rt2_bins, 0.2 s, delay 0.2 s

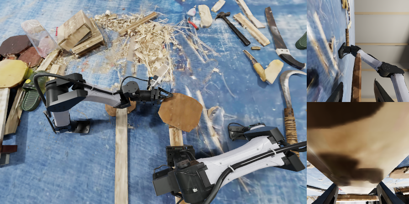R -86 -88 143, 41 3 -91, -9 100 -1, 58. L 145 -55 148, -2 -100 -1, 1 -1 100, 46. Camera -82 -3 712, 33 5 -94, 4 -100 -3

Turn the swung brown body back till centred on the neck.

0 128 128 128 127 127 128 208 128 128 128 128 128 128 131
